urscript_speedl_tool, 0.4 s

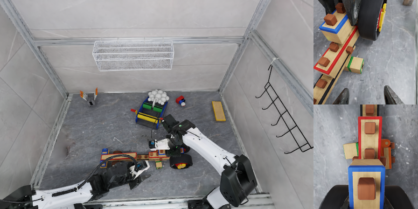R 75 794 308, -20 98 -2, -3 2 100, 31. L -34 811 218, 79 51 36, 41 1 -91, 45. Camera 912, 2 79 61, 100 -2 0

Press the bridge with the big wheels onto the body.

speedl(in_tool([0.018, -0.002, 0.007, 0.00, -0.01, 0.00]), a=5) # right
rq_move(255) # right
speedl(in_tool([0.000, 0.000, 0.000, 0.00, 0.00, 0.00]), a=5) # left
rq_move(125) # left
